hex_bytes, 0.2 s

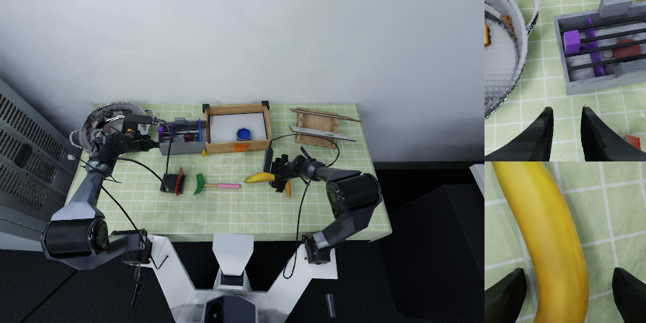R 142 910 414, -27 92 29, 19 -25 95, 64. L -319 755 468, 7 83 56, 99 0 -12, 20. Camera 938, 2 89 46, 100 -2 0

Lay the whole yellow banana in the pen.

8017FC7FD8008008005D3800800800800800800CC6
